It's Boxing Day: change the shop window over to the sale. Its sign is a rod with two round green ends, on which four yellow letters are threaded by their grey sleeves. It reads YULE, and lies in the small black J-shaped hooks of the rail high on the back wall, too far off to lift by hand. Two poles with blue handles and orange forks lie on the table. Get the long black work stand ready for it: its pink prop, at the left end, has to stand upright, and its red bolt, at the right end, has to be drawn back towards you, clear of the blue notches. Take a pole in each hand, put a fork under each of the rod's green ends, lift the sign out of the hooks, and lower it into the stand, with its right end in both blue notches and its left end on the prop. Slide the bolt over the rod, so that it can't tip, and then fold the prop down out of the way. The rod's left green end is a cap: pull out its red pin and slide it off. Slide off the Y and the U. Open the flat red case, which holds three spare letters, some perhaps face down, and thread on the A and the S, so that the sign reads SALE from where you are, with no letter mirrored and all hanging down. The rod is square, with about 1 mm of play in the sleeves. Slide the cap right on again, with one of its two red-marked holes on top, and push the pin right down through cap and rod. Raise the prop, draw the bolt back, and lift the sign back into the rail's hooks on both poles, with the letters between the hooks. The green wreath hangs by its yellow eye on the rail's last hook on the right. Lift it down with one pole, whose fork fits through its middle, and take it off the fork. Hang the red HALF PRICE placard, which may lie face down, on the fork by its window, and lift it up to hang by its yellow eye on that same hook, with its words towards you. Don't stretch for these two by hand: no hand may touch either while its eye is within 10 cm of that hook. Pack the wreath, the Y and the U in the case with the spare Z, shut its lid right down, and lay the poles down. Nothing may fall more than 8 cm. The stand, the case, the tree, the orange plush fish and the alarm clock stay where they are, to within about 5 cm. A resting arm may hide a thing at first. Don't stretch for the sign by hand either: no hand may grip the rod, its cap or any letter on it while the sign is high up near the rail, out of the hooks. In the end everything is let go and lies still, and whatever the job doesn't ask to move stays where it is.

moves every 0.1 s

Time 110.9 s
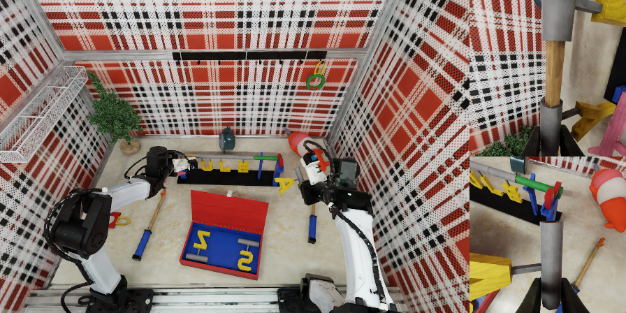C550 R557665357474571566593501536019 L439686408510544589500590456019

L458501497
L459501496
L460500496498502502500
L458498496499502503500
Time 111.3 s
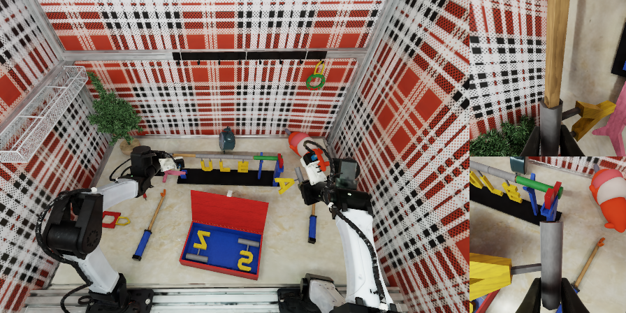C550 R557665357474571566593501536019 L426686409509544589501590456019

L457495495499502503500
L475495479494503503500
L497494464491506502500
L513494456489508502500
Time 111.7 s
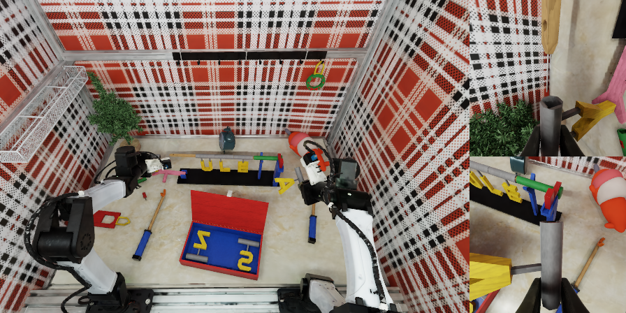C550 R557665357474571566593501536019 L415684405506548588500588452019

L520498453487508502500
L522506451484507502500
L522512447482506502500
L515513458485504502500
